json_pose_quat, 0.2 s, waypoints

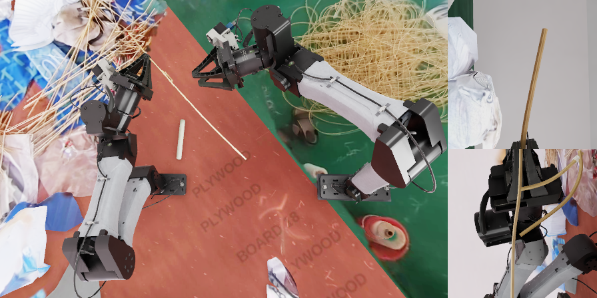R 241 115 293, -26 96 -13, -7 -15 -99, 41. L 304 258 273, 91 -40 7, -6 5 100, 6. Camera -5 -6 844, 15 11 -98, 2 -99 -11
{"right": {"position": [0.241, 0.115, 0.293], "rotation": [0.649, -0.749, -0.060, 0.120], "gripper": 0.041}, "left": {"position": [0.304, 0.258, 0.273], "rotation": [0.619, 0.566, 0.378, 0.392], "gripper": 0.006}}

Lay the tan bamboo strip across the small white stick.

{"right": {"position": [0.239, 0.116, 0.293], "rotation": [0.650, -0.747, -0.063, 0.122], "gripper": 0.040}, "left": {"position": [0.302, 0.256, 0.270], "rotation": [0.620, 0.569, 0.377, 0.388], "gripper": 0.000}}
